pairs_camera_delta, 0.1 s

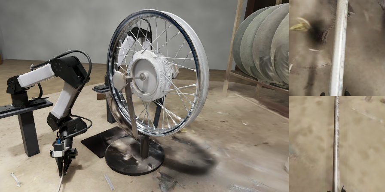R -324 308 743, 12 84 -53, -98 2 -19, 7. L 94 54 1226, 33 92 -21, -83 18 -53, 16. Camera 593, 3 -95 -33

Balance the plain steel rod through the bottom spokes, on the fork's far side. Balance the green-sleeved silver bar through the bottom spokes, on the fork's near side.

R: position x=+4 y=-4 z=-2 rotation rx=+0.1 ry=-1.8 rz=-0.5 grip=-7 | L: position x=+3 y=-3 z=-2 rotation rx=+0.2 ry=+2.3 rz=+0.2 grip=-16
